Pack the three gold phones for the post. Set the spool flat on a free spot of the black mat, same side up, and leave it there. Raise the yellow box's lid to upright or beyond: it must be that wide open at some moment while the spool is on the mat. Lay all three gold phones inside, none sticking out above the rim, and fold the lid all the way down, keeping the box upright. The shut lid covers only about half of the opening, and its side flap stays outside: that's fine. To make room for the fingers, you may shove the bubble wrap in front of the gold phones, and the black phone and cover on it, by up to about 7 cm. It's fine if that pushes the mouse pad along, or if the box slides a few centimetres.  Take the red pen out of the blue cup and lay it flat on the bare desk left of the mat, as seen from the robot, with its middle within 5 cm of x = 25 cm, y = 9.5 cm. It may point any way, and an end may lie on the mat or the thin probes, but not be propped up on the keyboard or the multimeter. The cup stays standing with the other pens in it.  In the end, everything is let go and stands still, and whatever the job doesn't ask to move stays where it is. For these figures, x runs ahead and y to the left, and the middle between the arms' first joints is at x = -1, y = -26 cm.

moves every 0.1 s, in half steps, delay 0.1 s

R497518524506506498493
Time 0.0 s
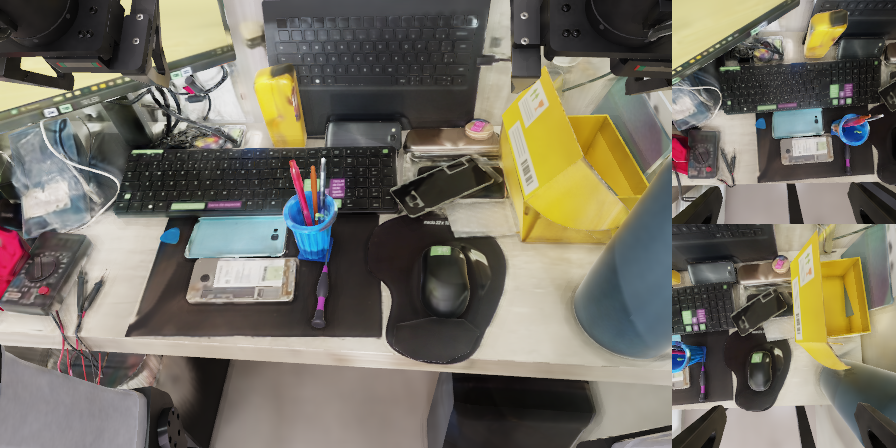C550 R548557338505588547599500488092 L446556347505588547600498491092

R494534548513510494493
R493548571518516490500
R495530564520516491500
R498524574527520491493
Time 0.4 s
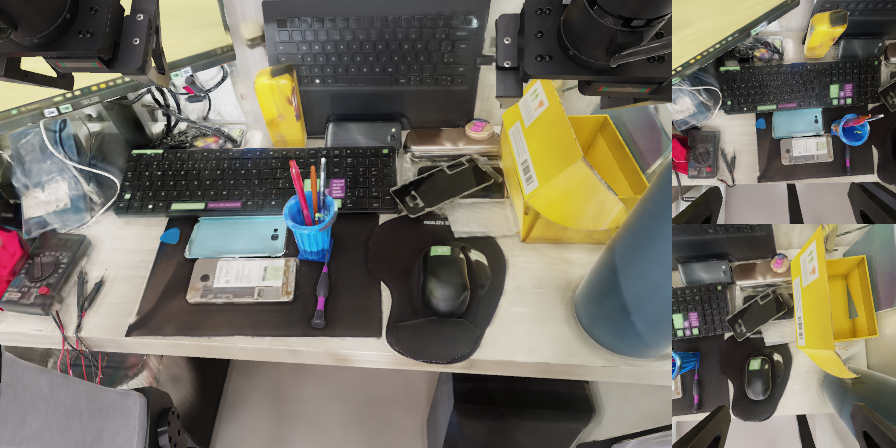C550 R546564342508588547599498486086 L446556347505588547600498491092

R501526582529522491493
R497536589530524490500
R499524576525520492500
R499522576527520491493
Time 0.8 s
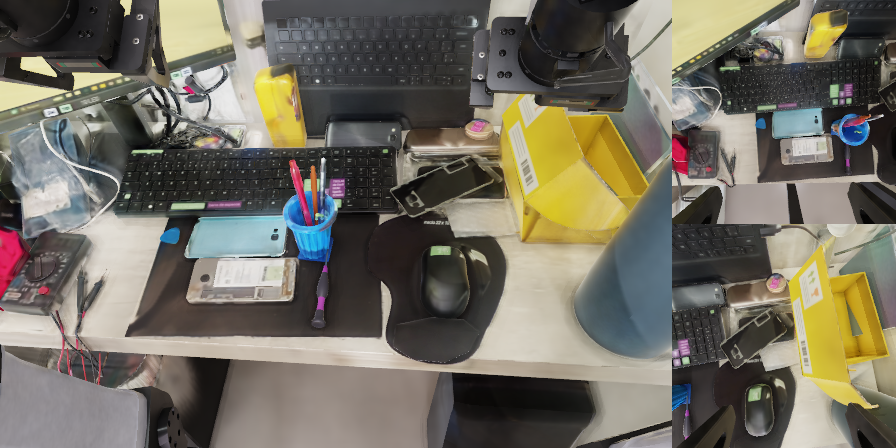C550 R545571352515583553598495480080 L446556347505588547600498491092

R500522580530522490493
R496534587530524488500
R498528572525520492500
R498524574527522491492
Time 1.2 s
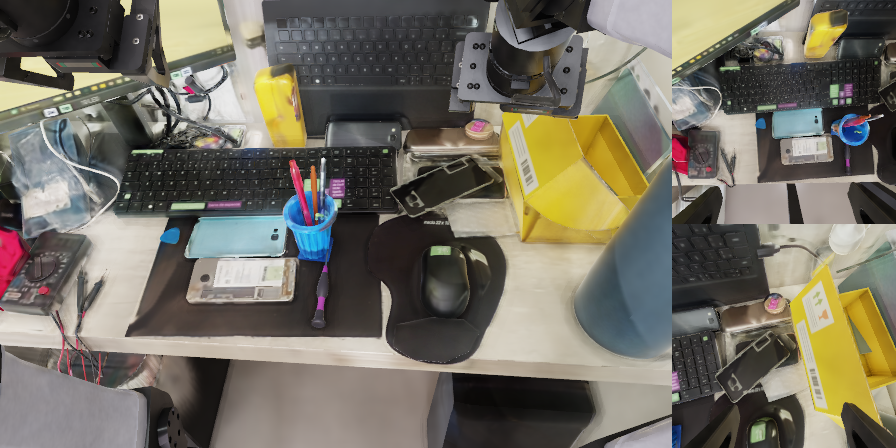C550 R544578362523578559596493473073 L446556347505588547600498491092

R501520575530522490492
R498530585532524490500
R500528567527520491500
R501526569527522491493
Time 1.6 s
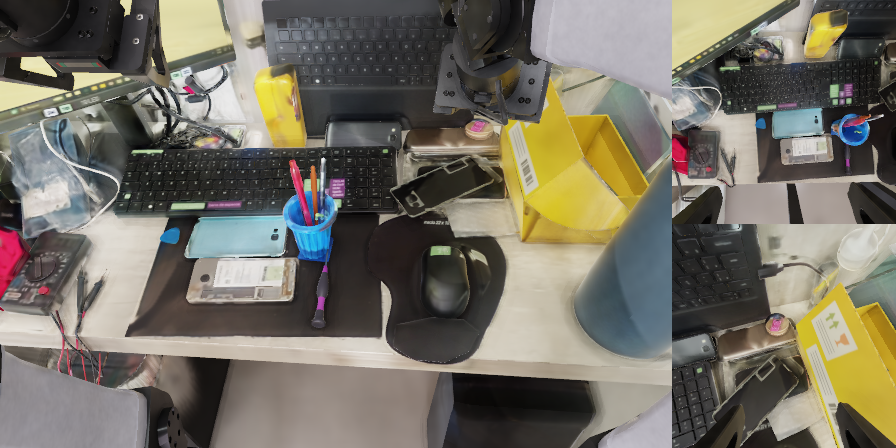C550 R543585372530571563593491465066 L446556347505588547600498491092

R500520573530522490493
R495530583532524490500
R498522566527520491500
R505520561529522493495
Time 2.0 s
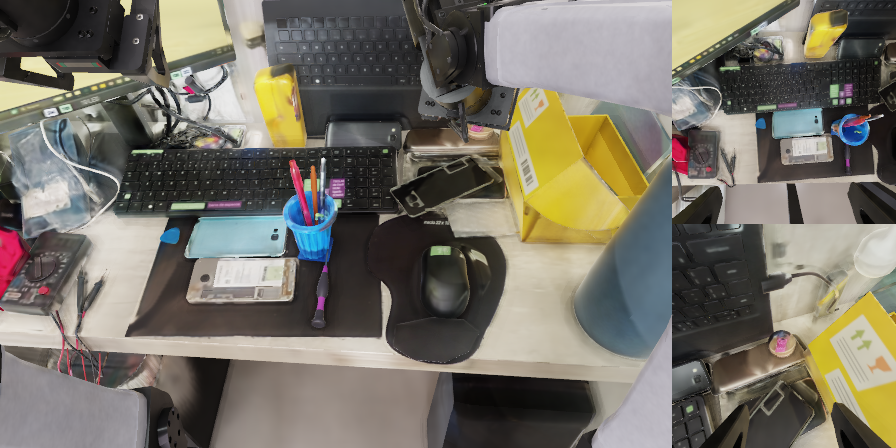C550 R542593381538565566590490458060 L446556347505588547600498491092

R511512560532524494495
R511518561529524493500
R511518549523520495500
R514508537522520497500
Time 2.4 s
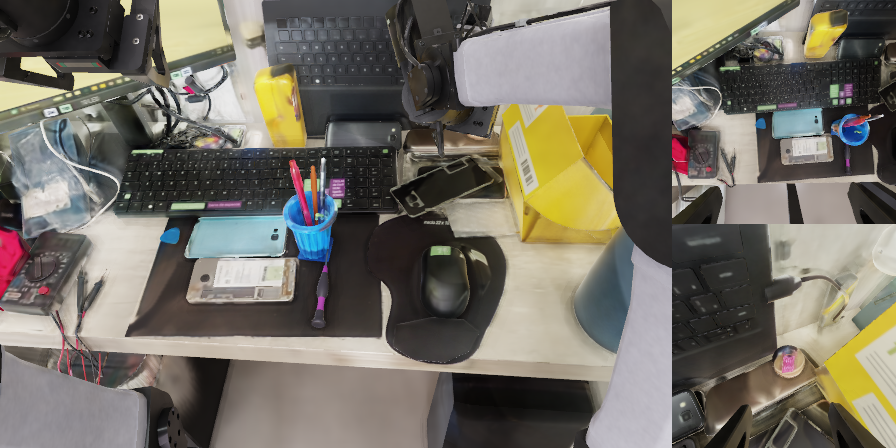C550 R542600388545558568587490451056 L446556347505588547600498491092

R519492532525520498500
R522494529523520499500
R521500525518518498500
R519504521514516498500
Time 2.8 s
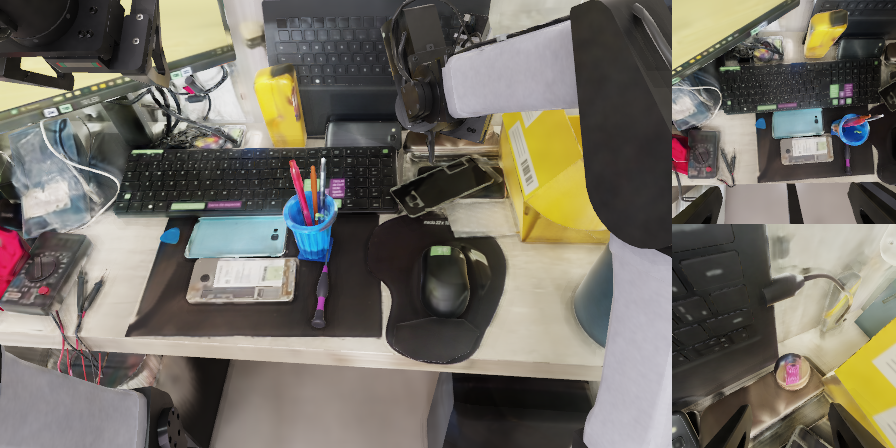C550 R543603392549554569584493446056 L446556347505588547600498491092

R521502519514514498500
R523500518514516498500
R523502518514516498500
R521504514512514498500
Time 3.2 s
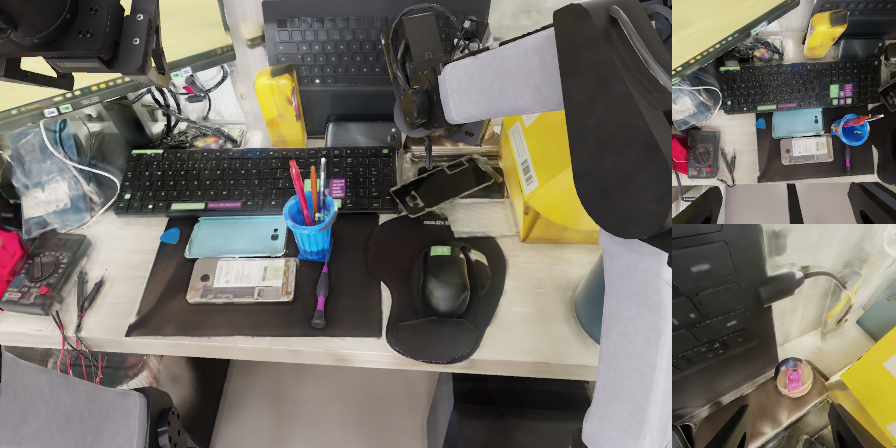C550 R544605393551552569582494444056 L446556347505588547600498491092

R518500511510512499500
R518492509510512499500
R515492508508510499500
R514494506508510498500
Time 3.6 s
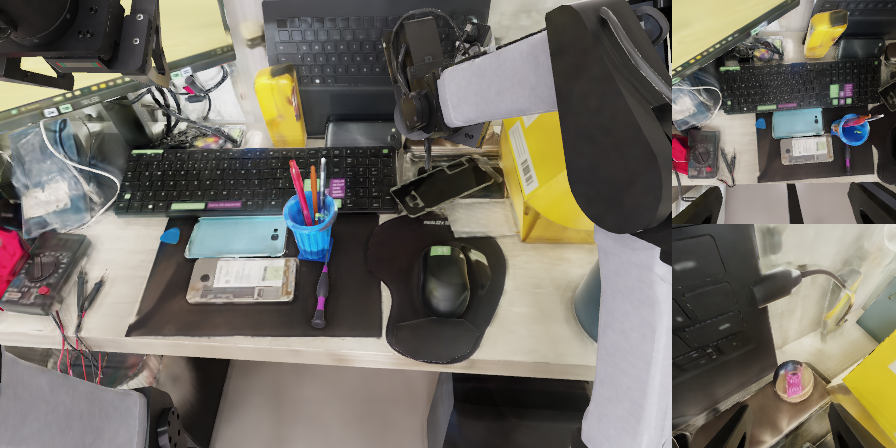C550 R545606394552551569582495442056 L446556347505588547600498491092

R514494506508510498500
R514494506508510498500
R513496506506508498500
R508496506504506499500
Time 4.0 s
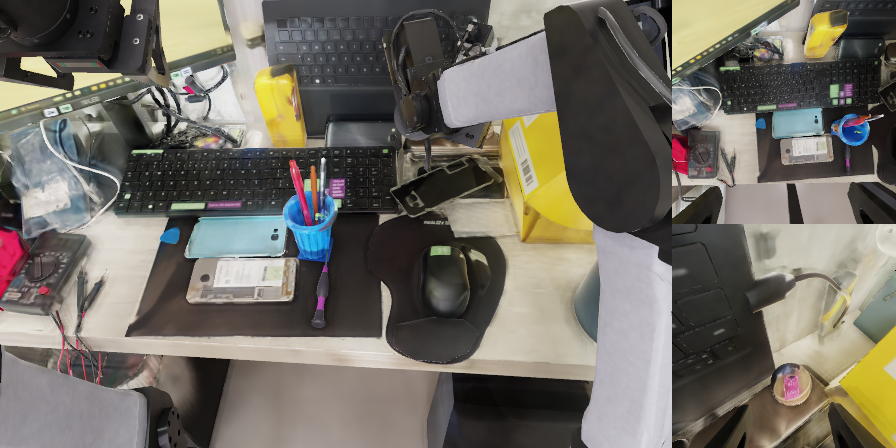C550 R546606394554550568580496440056 L446556347505588547600498491092

R504494505
R499490504
R497490505
R497494503
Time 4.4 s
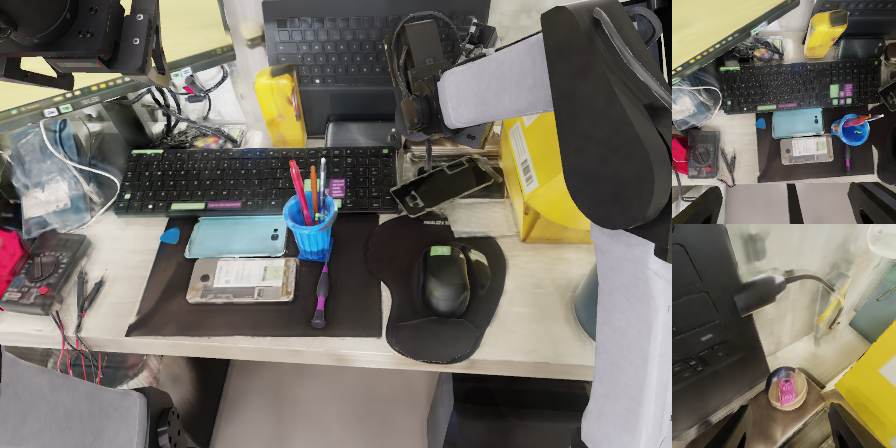C550 R547606395556549567579496438056 L446556347505588547600498491092

R496496501
hold
hold
R504514511503500501500
R509528522507502502500
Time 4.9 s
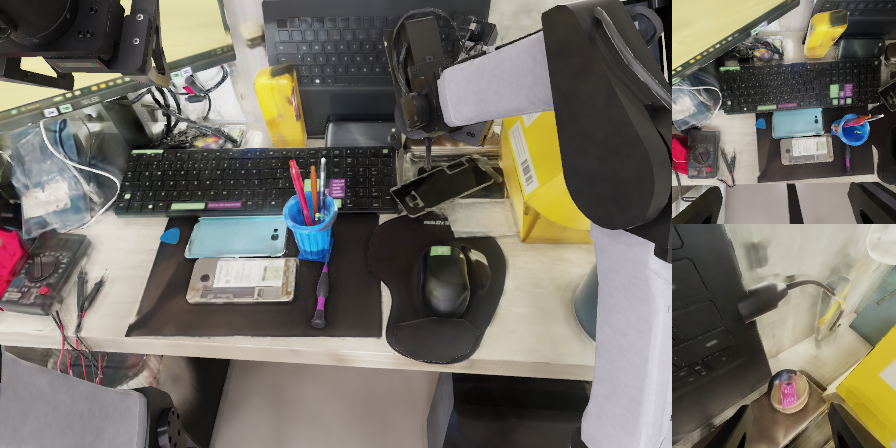C550 R547605395556548568579497438056 L446556347505588547600498491092

R515542529507504502500
R520544529507504502500
R516526522506502500500
R510516518506500500500
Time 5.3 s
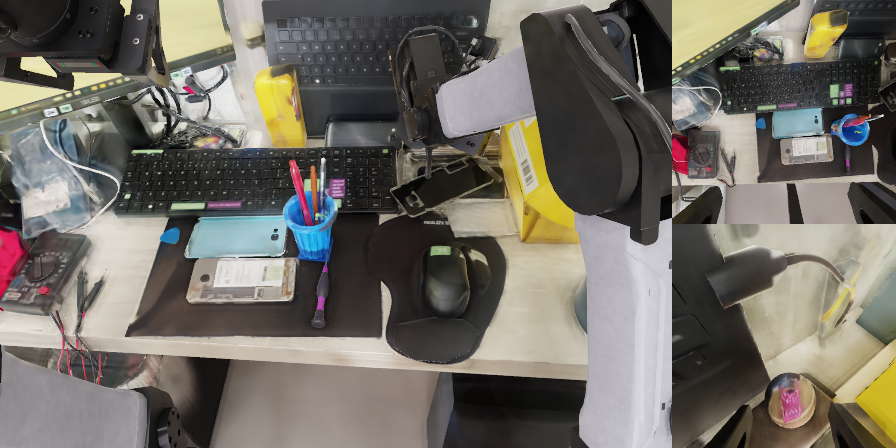C550 R549612398557547567577498436056 L446556347505588547600498491092

R507512515
R508520512
R509522508499500498500
R508524504
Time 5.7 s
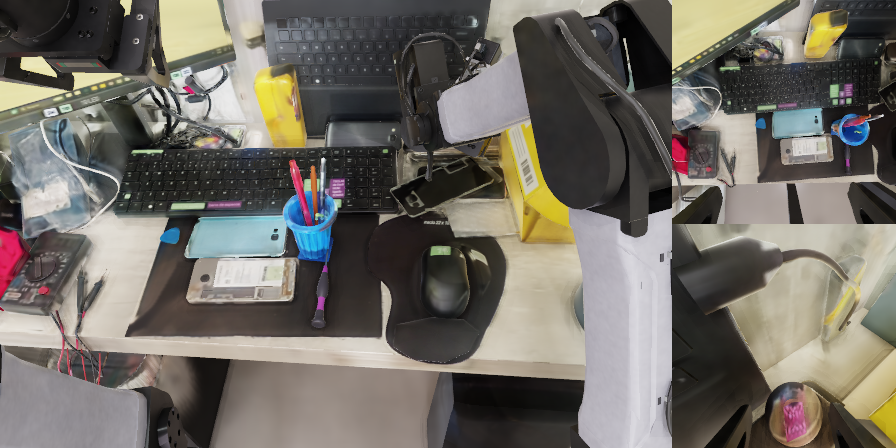C550 R550614400558545568576501435056 L446556347505588547600498491092

R505522503
R505522503
R504522501495498497500
R504524499495498497500
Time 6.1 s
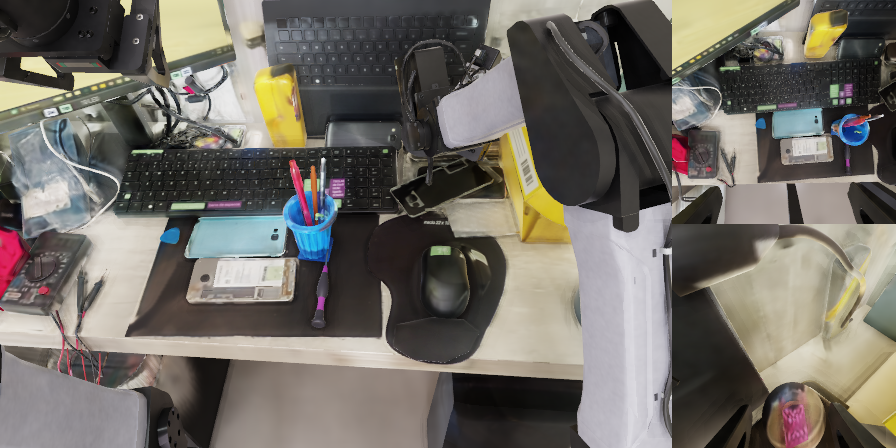C550 R551616401558545568576501435056 L446556347505588547600498491092

R503520497493498498500
R502514499495498497500
R502512499
R502510499
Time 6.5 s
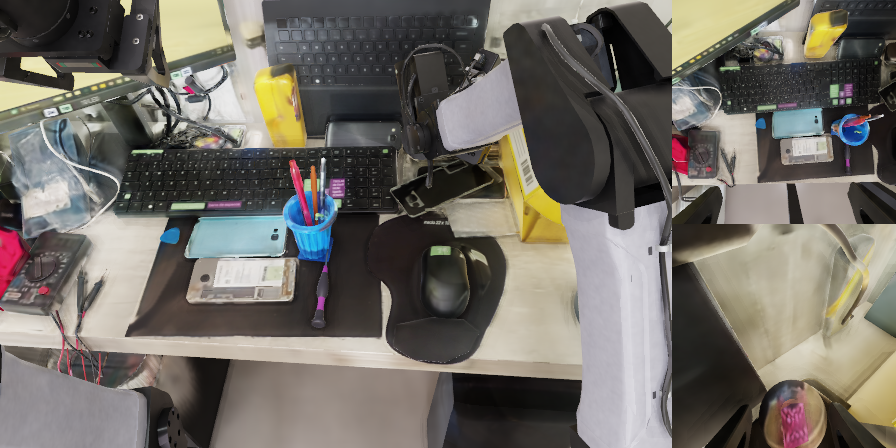C550 R551618401558545567576500435056 L446556347505588547600498491092

R502510499
R502508499
R502508499
R502506499
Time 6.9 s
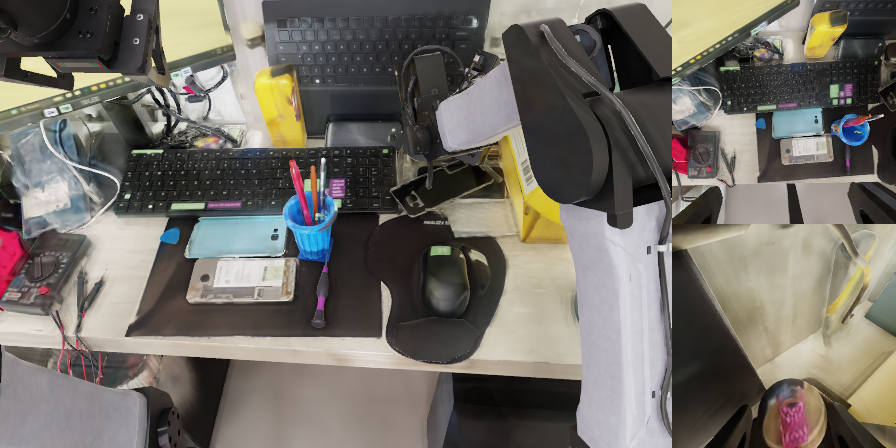C550 R551618401558546567576499435056 L446556347505588547600498491092

hold
hold
hold
hold
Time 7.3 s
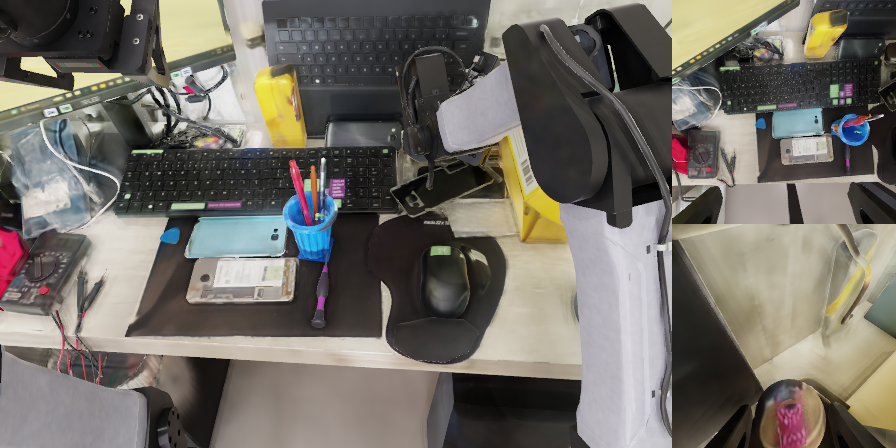C550 R552619401558546567576498435056 L446556347505588547600498491092

R497502499500498500495
R497502499500498500495
R497504499498498501492
R499504496498500501492
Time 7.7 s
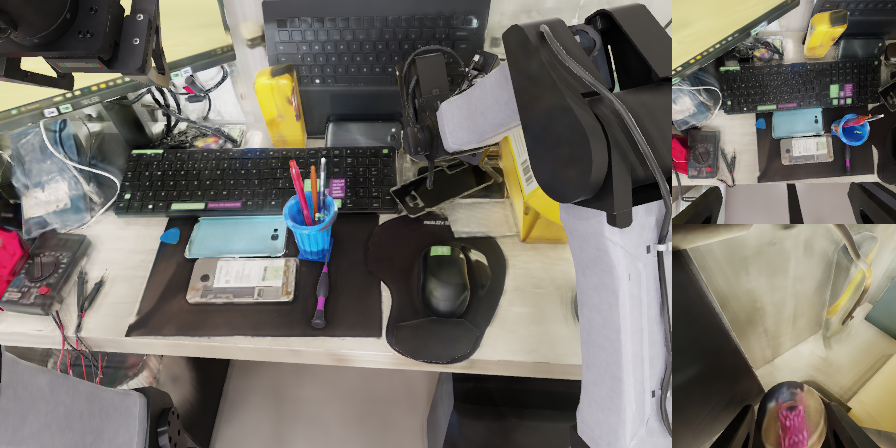C550 R552618401558545567576499435050 L446556347505588547600498491092

R499506496498500501492
R499504496498500501492
R499504496498500501495
R499504496498500501495
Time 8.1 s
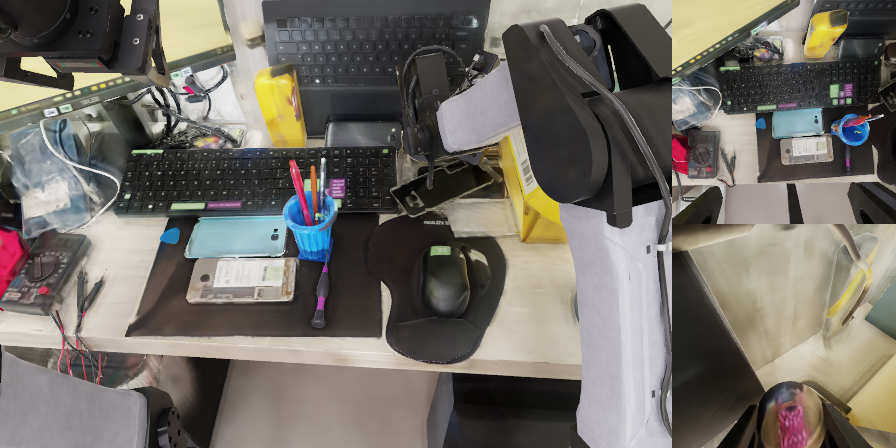C550 R552618401558545567576499435045 L446556347505588547600498491092

R496456501509498501506
R495410504519498500500
R471384482515496501500
R448358462513492502500
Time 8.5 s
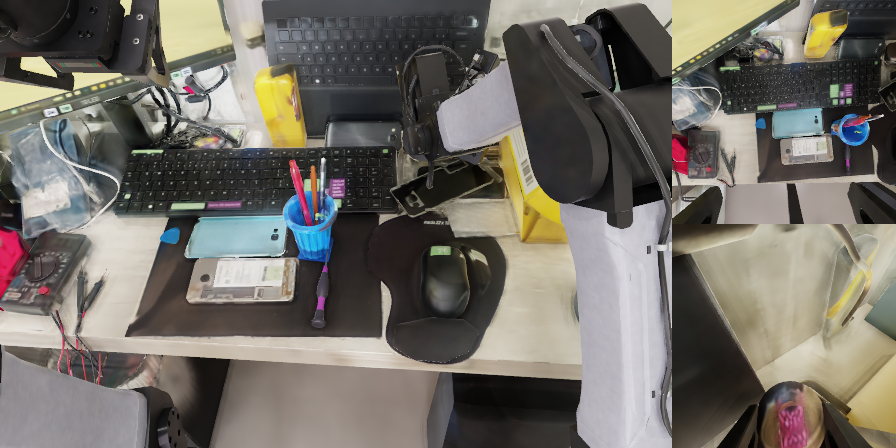C550 R552617401558545568576499435045 L446556347505588547600498491092

R436374438505488503500
R433414421494486502500
R445460408485488499500
R472486427482494497500
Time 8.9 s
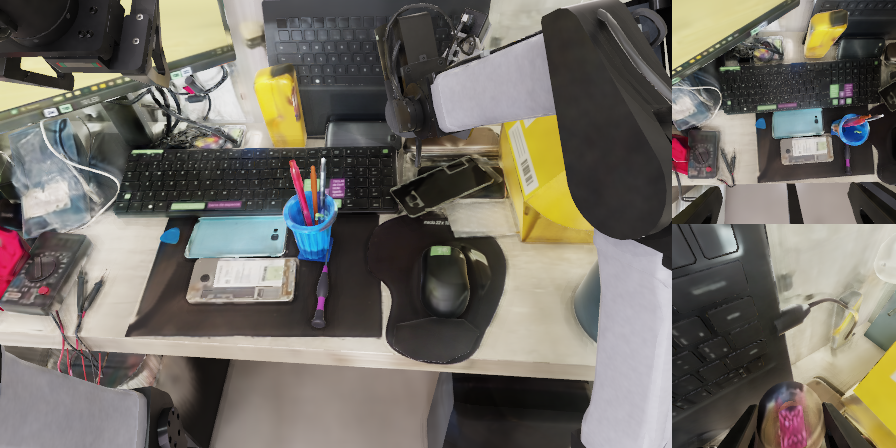C550 R541600395551543575582504442045 L446556347505588547600498491092

R476488424487492498500
R473480421492488501500
R460474408496482501500
R464468434499484503500
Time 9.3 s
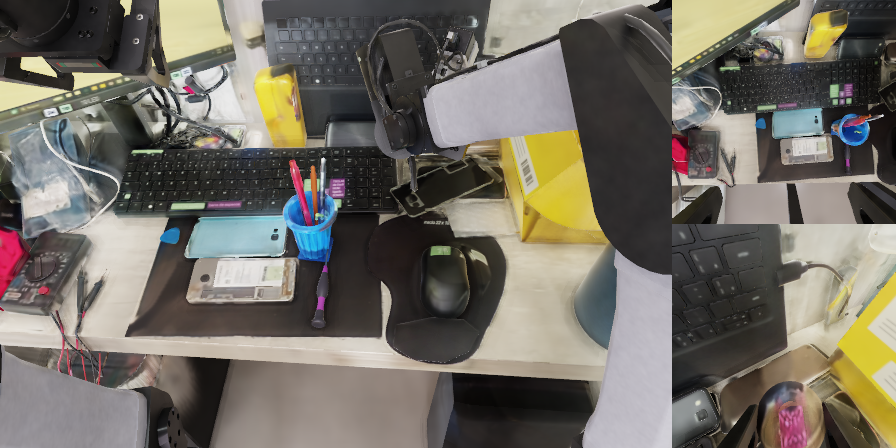C550 R536602384547549573585497447045 L446556347505588547600498491092

R465472436501482504500
R467480431501480504500
R462486414501474502500
R463476436506478504500
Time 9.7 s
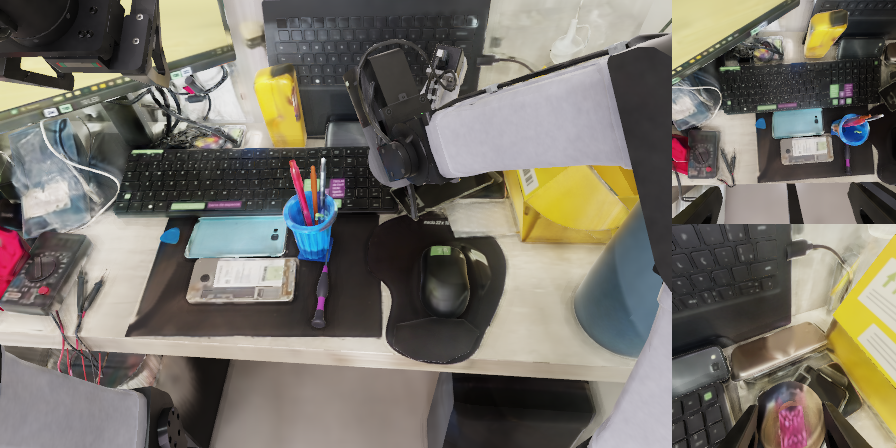C550 R531602373540551576590495456045 L446556347505588547600498491092

R461470443508478506500
R460470441509478508500
R453476425506472506500
R461472443508478506500
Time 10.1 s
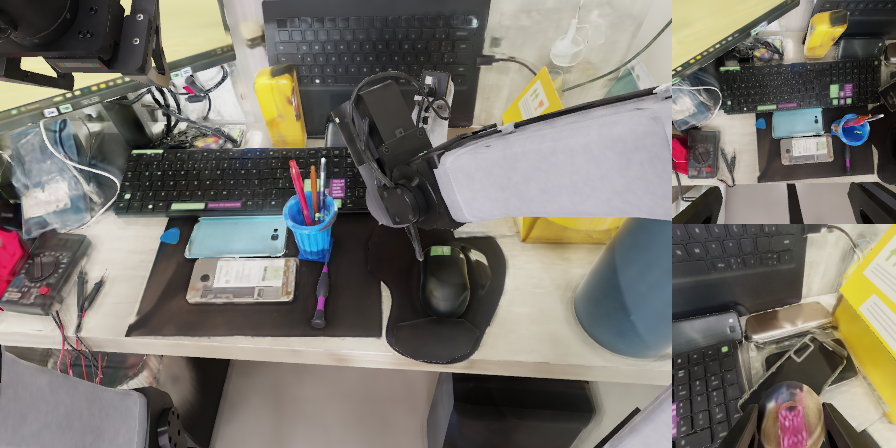C550 R524603361529552580595495469045 L446556347505588547600498491092

R461476445508478506500
R462482441506478506500
R455488424506472506500
R465482444506480506500
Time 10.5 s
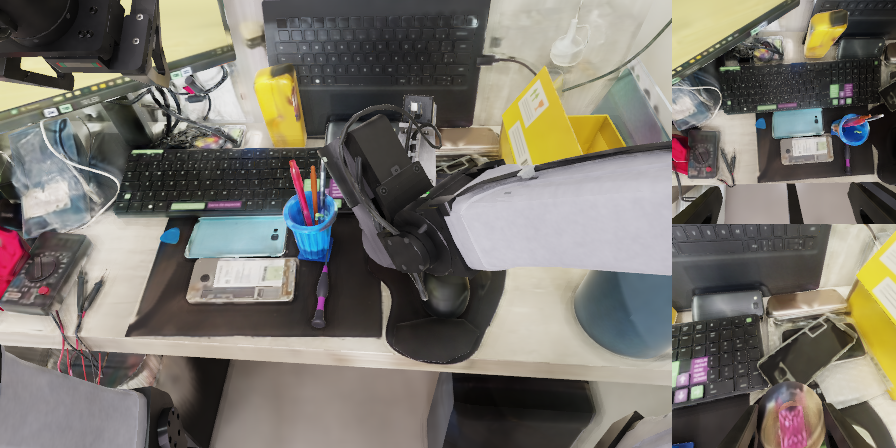C550 R519603352521552583598495479045 L446556347505588547600498491092

R465490448507482508500
R461502445505482509500
R457514430506478511500
R455518432507480515500
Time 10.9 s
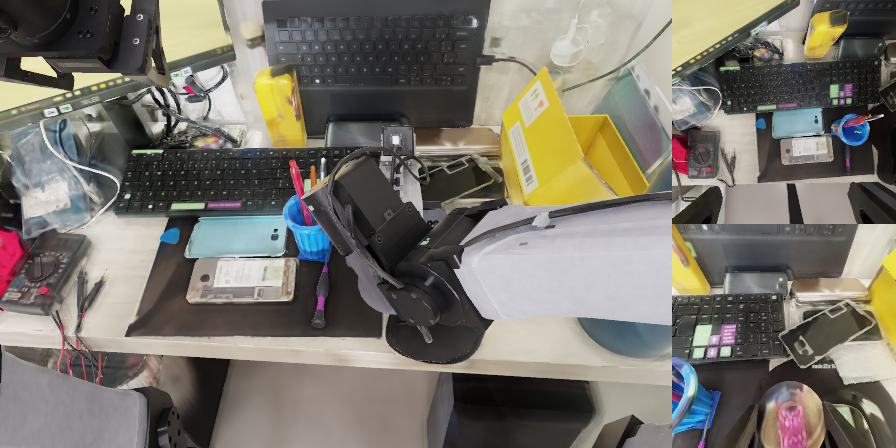C550 R512605343510553584599494492045 L446556347505588547600498491092

R454520441511484520500
R454522448511486522500
R466510467512492519500
R471516474509494516500
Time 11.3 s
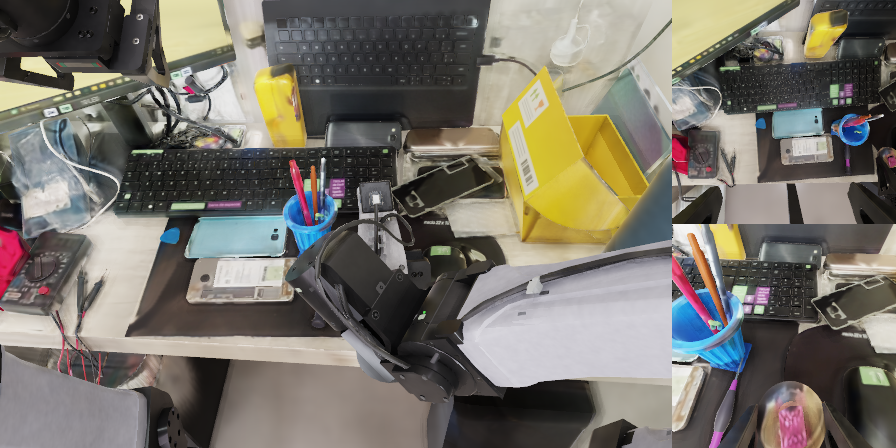C550 R505612332497553585600498505045 L446556347505588547600498491092

R473520475509496514500
R474528471508494512500
R480520477508498512500
R491514490509502510500
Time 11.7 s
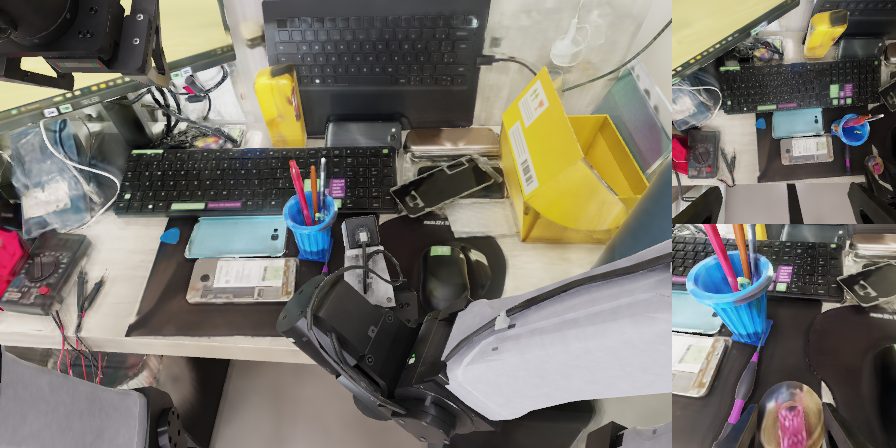C550 R500620326489553584599501513045 L446556347505588547600498491092

R496508499508506506500
R501510502507506502500
R503502501507506502500
R503500501507506502500
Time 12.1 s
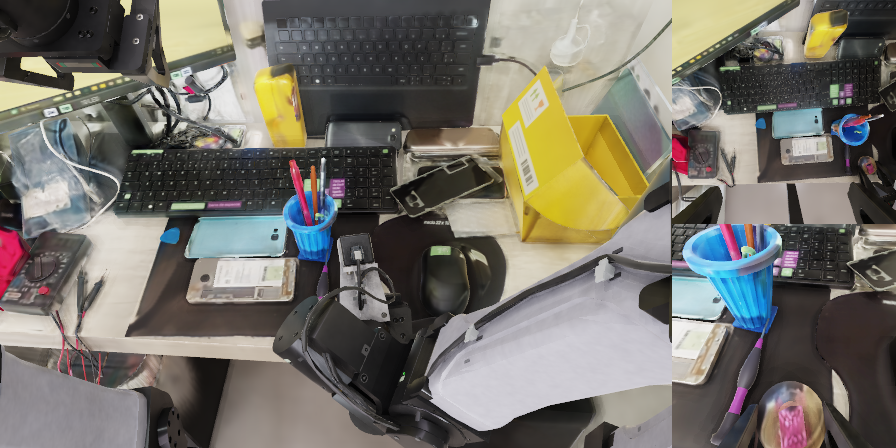C550 R499623325489554584599500513045 L446556347505588547600498491092

R504500501505506503500
R504504501504506501500
R504504501504504501500
R504506501504504501500
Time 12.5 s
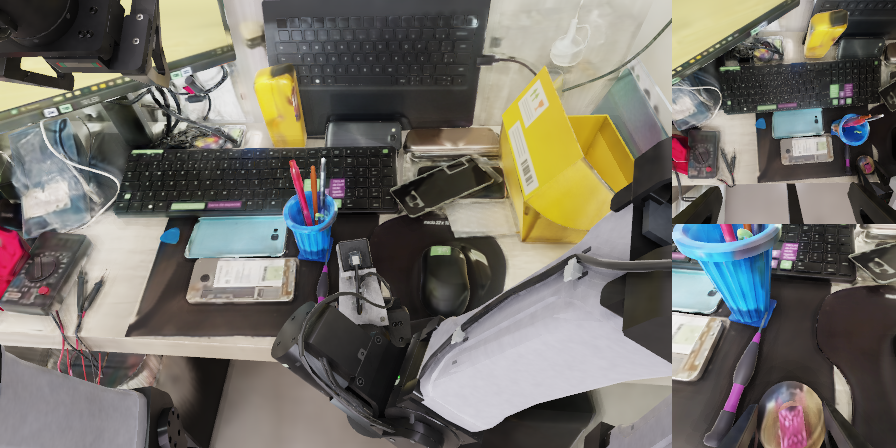C550 R499625325490554583599499512045 L446556347505588547600498491092

R503500501506504500500
R504496501506504500500
R504494501504504501500
R504494501
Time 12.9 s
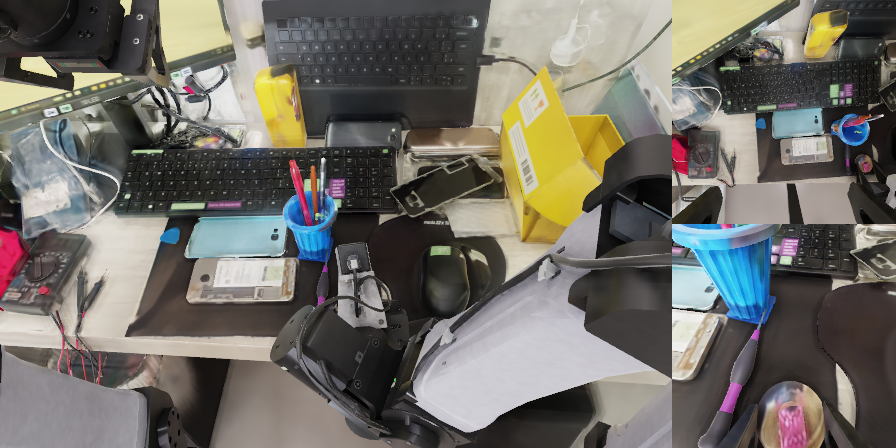C550 R499626325491554584599498512045 L446556347505588547600498491092

R504494501
R504494501
R504494501
R504494501
R504496501
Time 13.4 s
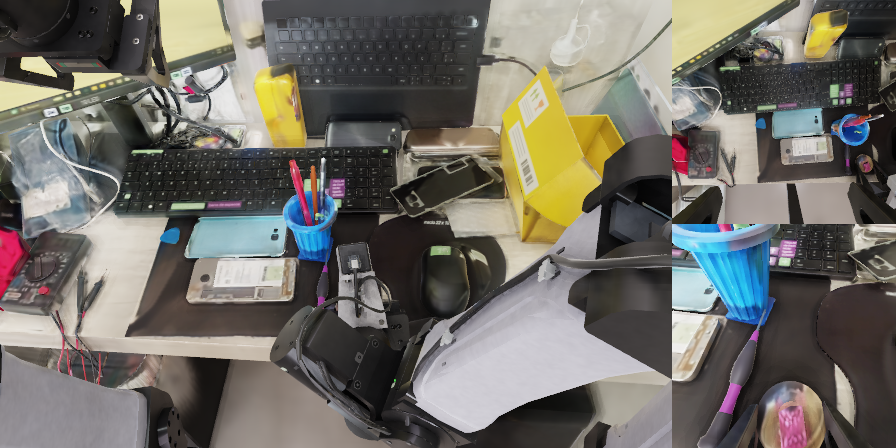C550 R499626325492553584599498511045 L446556347505588547600498491092

R502496499
R502498499
hold
hold
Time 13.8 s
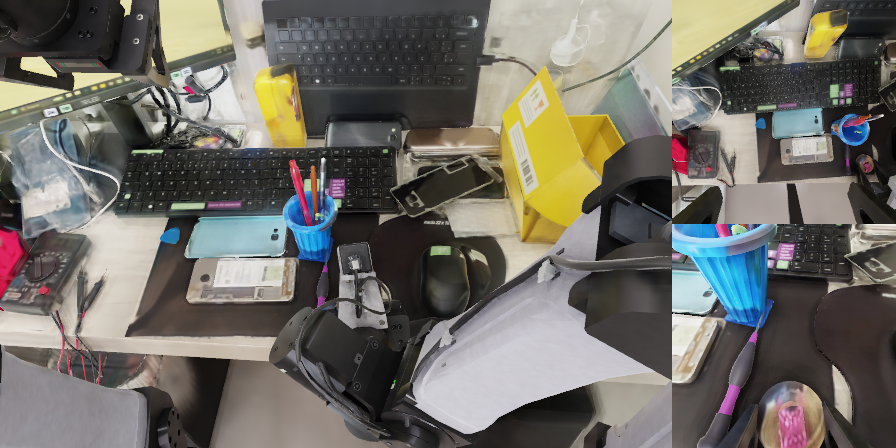C550 R499626325492553585599498510045 L446556347505588547600498491092

hold
R502500499500500500514
R502500499500500500512
R502500499500500500507
hold
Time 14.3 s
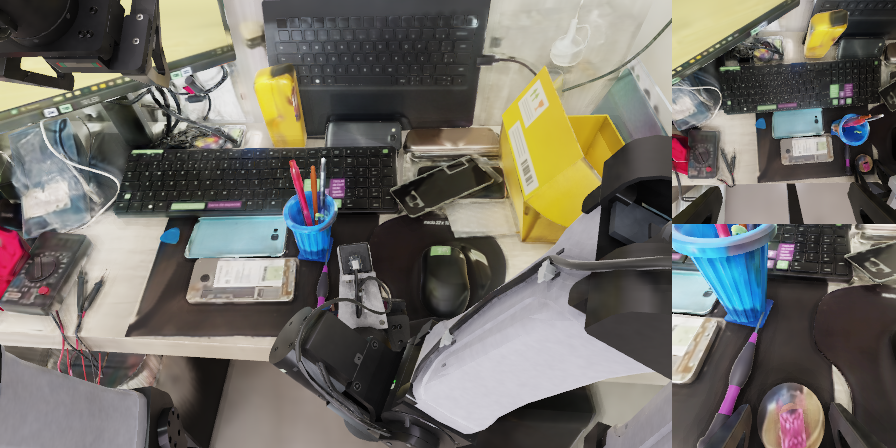C550 R499626325492553585599498510057 L446556347505588547600498491092

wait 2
R501476508508502506500
R502452518514504512500
R502430525521506519500
R498416532526508521500
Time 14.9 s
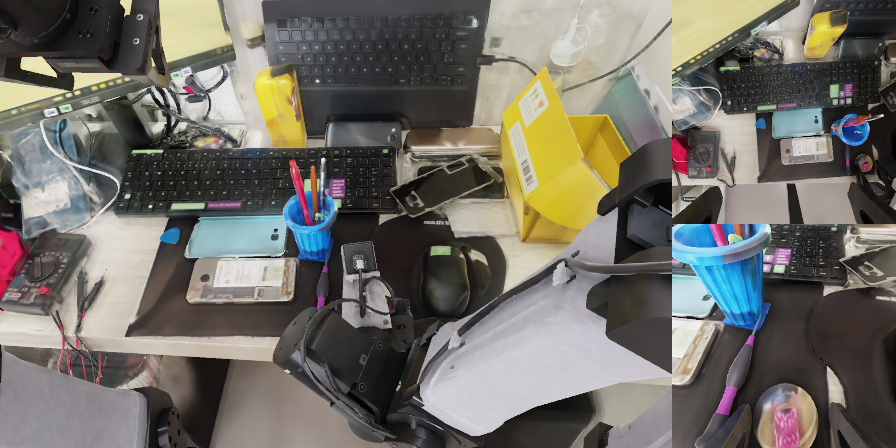C550 R500623326492550586600500509057 L446556347505588547600498491092

R500414538521508521500
R505416541519506519500
R503414543514506519500
R499412544512504519500
